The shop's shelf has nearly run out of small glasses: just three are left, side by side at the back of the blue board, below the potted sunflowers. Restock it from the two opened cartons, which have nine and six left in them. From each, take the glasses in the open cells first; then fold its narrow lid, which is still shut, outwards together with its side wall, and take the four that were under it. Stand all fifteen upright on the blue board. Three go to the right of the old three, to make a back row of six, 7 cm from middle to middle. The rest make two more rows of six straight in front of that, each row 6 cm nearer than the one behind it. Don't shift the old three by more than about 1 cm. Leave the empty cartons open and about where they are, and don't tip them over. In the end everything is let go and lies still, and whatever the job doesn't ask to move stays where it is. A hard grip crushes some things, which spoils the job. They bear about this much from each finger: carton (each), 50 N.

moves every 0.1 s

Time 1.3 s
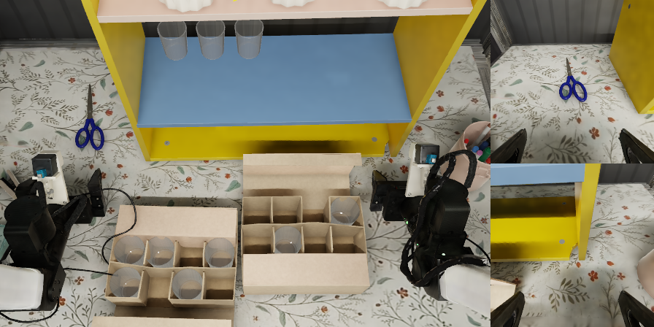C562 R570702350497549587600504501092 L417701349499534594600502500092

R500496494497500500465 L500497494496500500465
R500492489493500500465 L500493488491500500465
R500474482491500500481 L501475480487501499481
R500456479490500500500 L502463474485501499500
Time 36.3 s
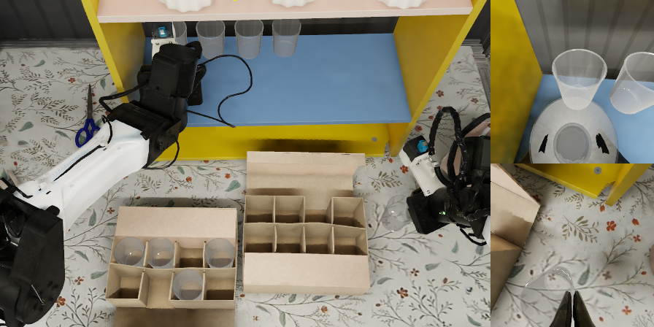C562 R573702335480589541591501542004 L464675390491549587600500510045

R496496507504499501500
R496496507504499501500
R496496507504499501500
R497496506503499501500
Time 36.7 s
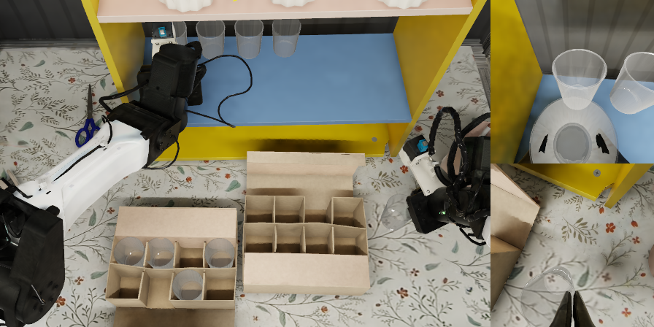C562 R573702336480589542591501542004 L464675390491549587600500510045

R498496505
R498496504
R498496504
R498496503
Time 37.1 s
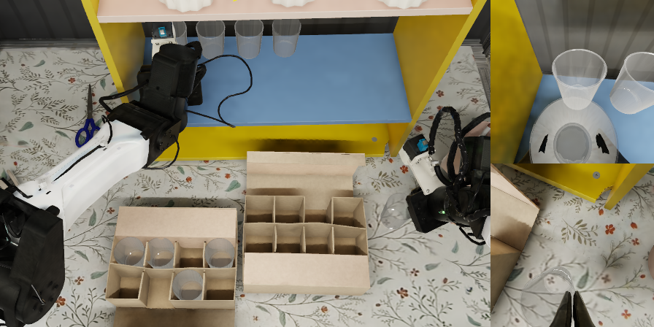C562 R572702336480588542591501542004 L464675390491549587600500510045

R498496503
R499496503
R499496503
R499497502
R499497502
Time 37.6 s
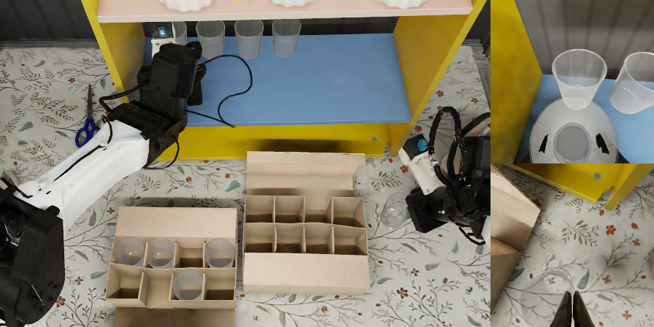C562 R572702336479588542591501542004 L464675390491549587600500510045

R499497502
R500497502
R500497502
R500497502
R500497502
R500497502
R500498501
hold
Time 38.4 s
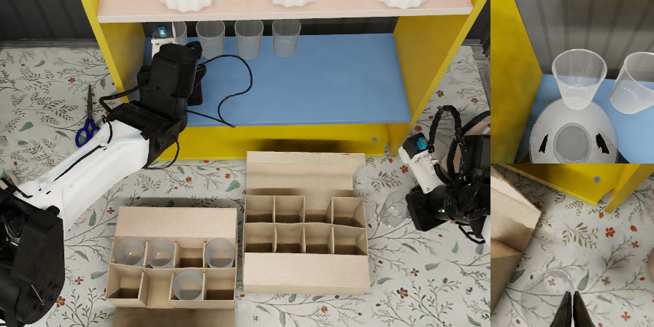C562 R572701337479588543591501542004 L464675390491549587600500510045

hold
hold
R500495498500500500540 L500500500500500500514
R500490496498500500540 L500500500500500500513
R500486495498500500540 L502499489500499500509
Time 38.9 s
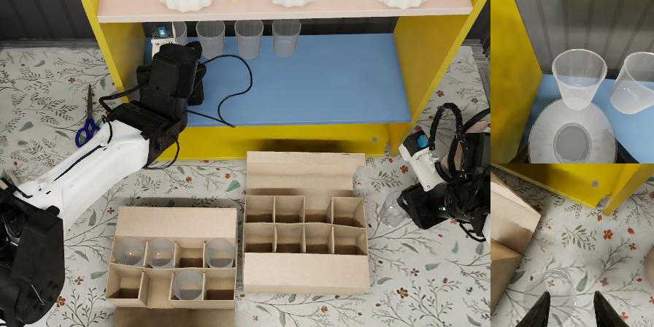C562 R572699338479587544591501542046 L464676390491549587600500510056

R500484493498500500530 L503498478
R497489490498501500522 L502495457
R494494490498501500508 L504482441503499499500
R489498488499502501500 L504474425504500498500
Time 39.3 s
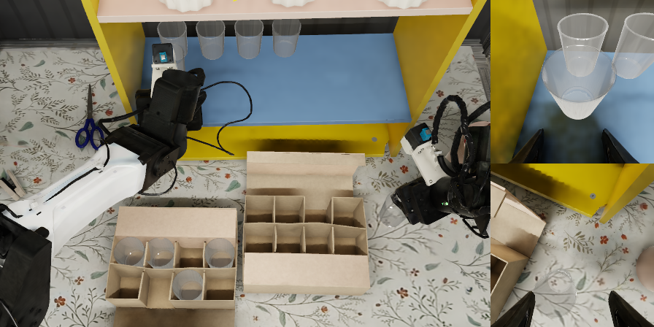C562 R571695338479586546590500543072 L464679379490553584600503509056

R487501487500503501500 L502473419504499497500
R489503493508502504500 L506483417498510490500
R491505500516500506500 L512495416491521484500
R496510509526499509500 L514508420483531482500
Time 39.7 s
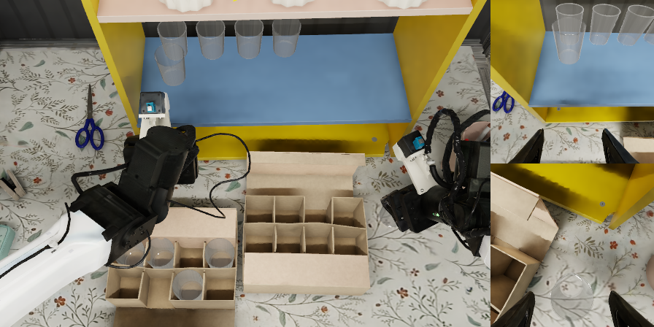C562 R566695336474581553590500544072 L466673349507554584600494496056

R497510516535498512500 L519515424478537482500
R501509516538498513500 L519519426474538485500
R502502515539498513500 L515523424472539489500
R502499513533499510500 L512523420471539493500
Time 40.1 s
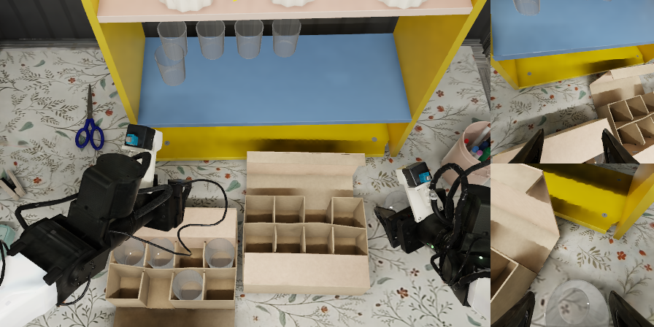C562 R565704336465559573590499544072 L469676330540566563591475468056

R502502508526500508500 L509522416470539496500
R502511500514501506500 L506521414471538500500
R504521492503502505500 L503520413471538504500
R504515493500502503500 L501517415474537508500
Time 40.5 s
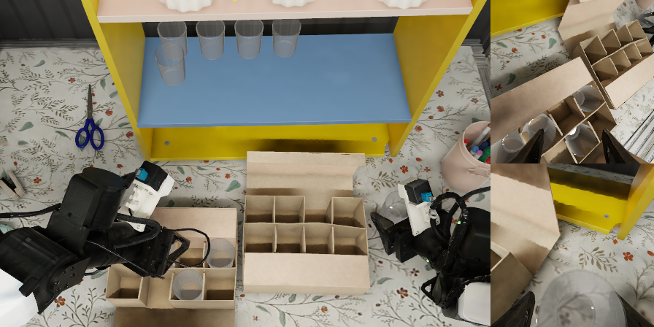C562 R565710336461549578590500544072 L469682308554579527578465447056

R503508494 L500512419476536510500
R503503495 L511516448487526507500
R503505494 L523524473495517503500
R503507493498502501500 L521530487497509501500
